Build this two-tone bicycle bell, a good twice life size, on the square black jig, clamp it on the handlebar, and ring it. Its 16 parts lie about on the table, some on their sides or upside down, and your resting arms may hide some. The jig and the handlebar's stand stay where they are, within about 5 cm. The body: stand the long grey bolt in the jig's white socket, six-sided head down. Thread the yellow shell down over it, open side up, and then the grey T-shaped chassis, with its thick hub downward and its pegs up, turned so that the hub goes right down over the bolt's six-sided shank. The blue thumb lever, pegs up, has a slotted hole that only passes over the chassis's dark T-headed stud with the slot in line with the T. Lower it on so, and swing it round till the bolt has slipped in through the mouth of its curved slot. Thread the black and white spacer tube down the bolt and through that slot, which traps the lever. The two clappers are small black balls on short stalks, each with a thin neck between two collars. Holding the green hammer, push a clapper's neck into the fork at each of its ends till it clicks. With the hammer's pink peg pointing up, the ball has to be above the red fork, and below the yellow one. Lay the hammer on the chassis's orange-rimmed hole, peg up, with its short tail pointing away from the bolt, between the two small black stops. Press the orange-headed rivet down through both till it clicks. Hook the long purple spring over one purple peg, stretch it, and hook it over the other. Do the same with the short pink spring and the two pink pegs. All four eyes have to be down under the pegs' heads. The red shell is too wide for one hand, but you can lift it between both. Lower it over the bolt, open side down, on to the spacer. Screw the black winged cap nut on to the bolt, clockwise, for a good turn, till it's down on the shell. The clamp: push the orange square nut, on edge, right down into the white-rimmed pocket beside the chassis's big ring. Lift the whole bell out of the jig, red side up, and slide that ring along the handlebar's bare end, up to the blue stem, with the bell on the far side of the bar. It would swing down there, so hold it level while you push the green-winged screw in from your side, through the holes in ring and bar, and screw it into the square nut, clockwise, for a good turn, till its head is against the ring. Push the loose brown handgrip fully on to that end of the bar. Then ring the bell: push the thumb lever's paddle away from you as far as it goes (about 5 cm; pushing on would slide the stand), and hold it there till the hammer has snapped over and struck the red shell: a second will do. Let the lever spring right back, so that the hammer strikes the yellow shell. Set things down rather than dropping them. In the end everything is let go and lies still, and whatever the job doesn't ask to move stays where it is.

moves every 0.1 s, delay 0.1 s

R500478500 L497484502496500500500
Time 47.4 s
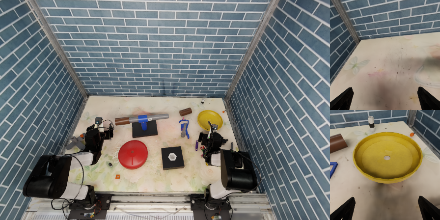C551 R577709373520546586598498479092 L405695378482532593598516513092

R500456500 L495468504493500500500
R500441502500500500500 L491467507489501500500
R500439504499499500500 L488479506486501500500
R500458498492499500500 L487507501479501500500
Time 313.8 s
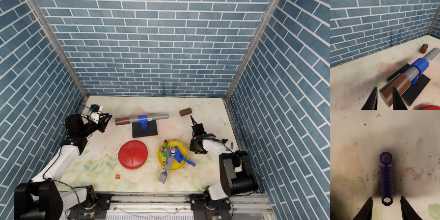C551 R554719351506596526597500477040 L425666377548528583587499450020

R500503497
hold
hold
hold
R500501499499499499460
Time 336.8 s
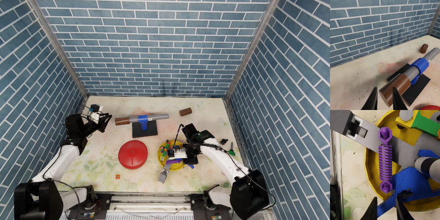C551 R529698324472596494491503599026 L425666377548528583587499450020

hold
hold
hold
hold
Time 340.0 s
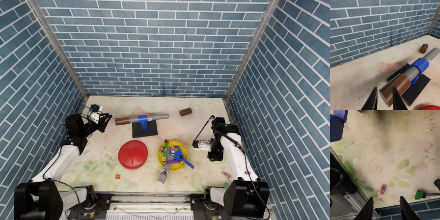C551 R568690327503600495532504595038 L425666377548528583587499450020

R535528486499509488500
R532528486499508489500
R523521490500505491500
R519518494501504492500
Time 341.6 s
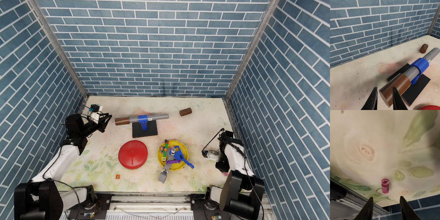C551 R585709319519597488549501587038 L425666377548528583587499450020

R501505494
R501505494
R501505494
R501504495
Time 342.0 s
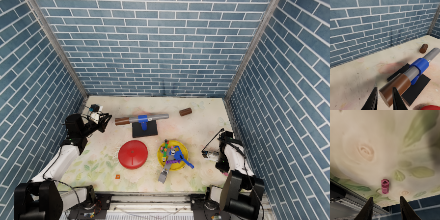C551 R585709318520597488549501587038 L425666377548528583587499450020

R501502498
hold
hold
hold
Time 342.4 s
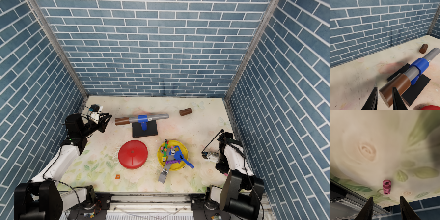C551 R585710318521597487549501587038 L425666377548528583587499450020

hold
R502508499
R504514498
R505517498500501499500
R506515501
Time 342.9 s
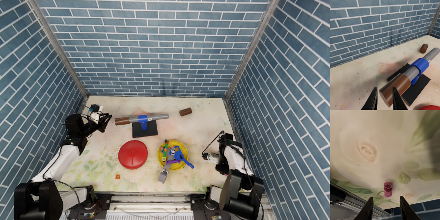C551 R586714316520597486550502587038 L425666377548528583587499450020

R506512504
R505508504
R503507503
R502508502
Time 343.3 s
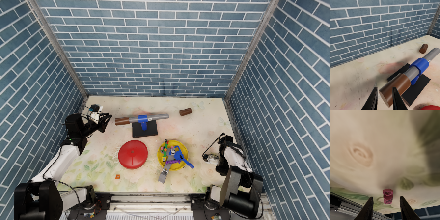C551 R587716316521597487550501586038 L425666377548528583587499450020

R502509501
R503510501
R503507501
R502504502
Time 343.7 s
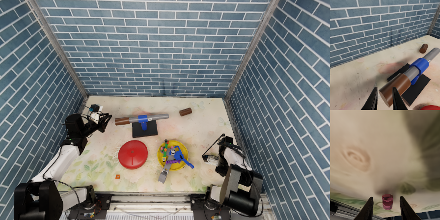C551 R588719316521597487550501586038 L425666377548528583587499450020

R501502502
hold
hold
hold
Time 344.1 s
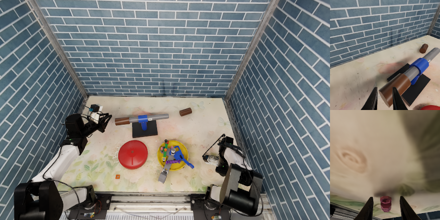C551 R588719317522597487550500586038 L425666377548528583587499450020

hold
hold
R500500500500500500462
R500500500500500500462
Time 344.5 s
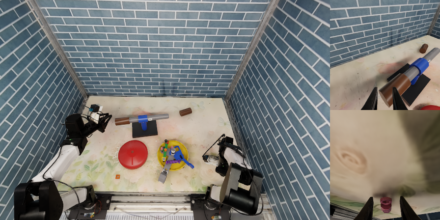C551 R588720316521597487550501586027 L425666377548528583587499450020

R500500500500500500485
R500500500500500500487
R500500500500500500487
R500500500500499500487
R500490500
R500481500
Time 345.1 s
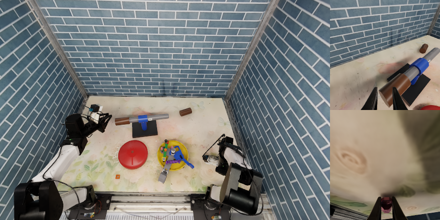C551 R588720316521597487550501587015 L425666377548528583587499450020

R500471500
R500464502
R500473500
R498484496
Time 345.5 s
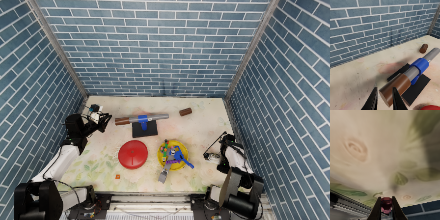C551 R589713318522597488550499587015 L425666377548528583587499450020

R498492494
R499493496
R500493499
R500494500
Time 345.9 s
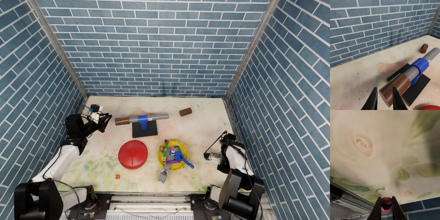C551 R588712316521597486549501587015 L425666377548528583587499450020

R500494501
R501495502
R501497501
hold
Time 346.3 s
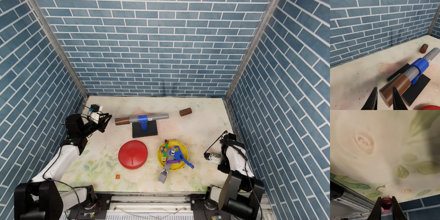C551 R588710316521597487549501587015 L425666377548528583587499450020

hold
hold
R498502513507505498490 L511498496493503497500
R497504526514510497490 L521495493486507494500
R496505537520515496490 L530492491480509491500
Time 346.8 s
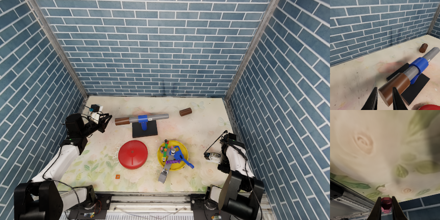C551 R588710317522597488551499586015 L426666377549530582586497449020

R494507543524517496490 L534491489477511490500
R492507545526518498490 L534499486473511489505
R490508545526519499490 L534505483470511489505
R488507544526519501490 L535505482470511489505
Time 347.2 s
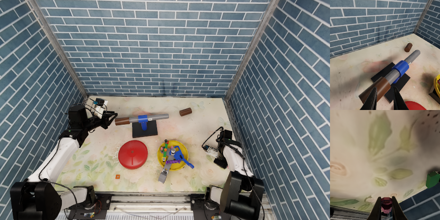C551 R587710328527596504561480577015 L436661375560538570580481442023

R486505545527519503490 L535503481470511489500
R485505544527520505490 L535501481470511488500
R483504544527519507490 L535500481470511488500
R481502543527519509490 L535498480470511488500
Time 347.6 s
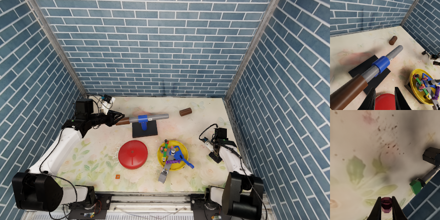C551 R584710339529593522571464560015 L447660372571548552570460442026

R479500543527518511490 L535497479470511489500
R477498542527517513490 L535495479471511489505
R476497542527516514490 L534495479471511489505
R473496540527515516490 L534495479470512488505
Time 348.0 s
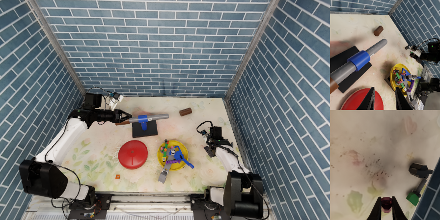C551 R579709349528588539581457539015 L458658368580551532559440447030

R472494539527515517490 L534494479470512488500
R470491538527514519490 L534492479470512488500
R469489537527514520490 L534491478470512488500
R468488535526513522490 L534489478470512488500
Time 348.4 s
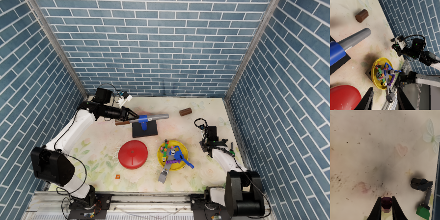C551 R571707358524581554590461519015 L468657365587548510547422458033

R467487533525512523490 L533489479470511488500
R467485531524511524490 L533488479470511489500
R465483529524510525490 L532486480470512489500
R464481527524509527490 L522489484477509491500
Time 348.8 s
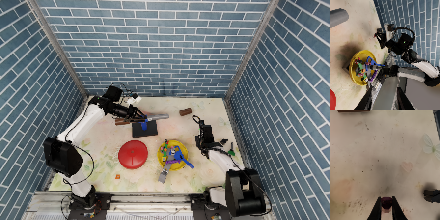C551 R562703366516570569597477501015 L481654360592538487534409476033

R464480525523508528490 L511493488483505494500
R464479523522507529490 L503496490488502496500
R463478521521506529490 L501497493492501497500
R463476518520505530490 L500498494493501498500
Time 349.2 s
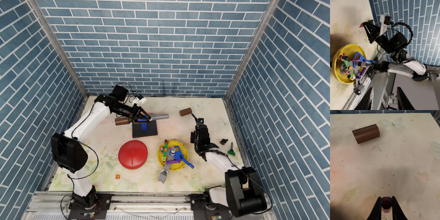C551 R554699371508561579600497492015 L484653358592533480530406484033

R463475516520505531490 L500499495494501498500
R463474514519504531490 L500499494495502498500
R463474512518503532490 L500500495495501499500
R464473509517502532490 L500501496496501500500
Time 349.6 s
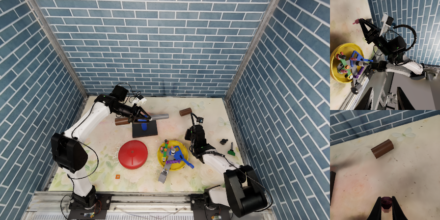C551 R544694374498550587597522489015 L484652357593531479529405486033

R464471507516501533490 L500502498
R464470504515500533490
R465470502515499533490
R466471500514498534490 L500502502
